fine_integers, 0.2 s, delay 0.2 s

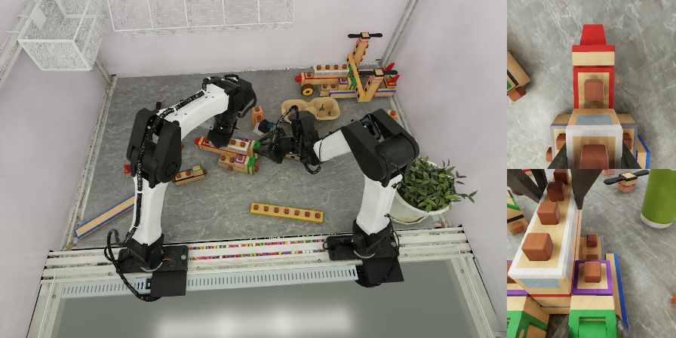R 340 -21 56, 31 83 -46, 94 -34 1, 31. L 352 107 84, 10 26 -96, 94 -34 0, 31. Camera -163 7 844, 47 -1 -88, -6 -100 -2
33977,-2141,5580,-18591,-13053,-11413,3128,35217,10652,8378,-24262,-17020,-3434,3139

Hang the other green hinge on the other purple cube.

33436,-2760,4916,-19036,-12983,-11032,0,35249,11302,8439,-24087,-16864,-3608,0
